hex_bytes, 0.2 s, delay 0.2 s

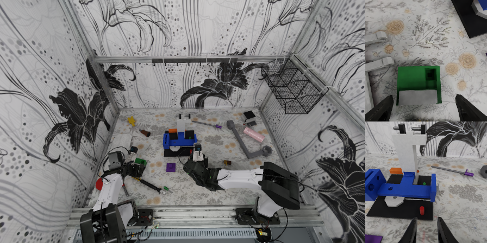R 66 755 409, -8 35 93, 100 0 8, 29. L -264 833 371, 22 80 55, 95 -5 -31, 83. Camera 895, 0 77 64, 100 1 0

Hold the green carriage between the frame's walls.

800800800800800800B117FD7FD8248008008001EB
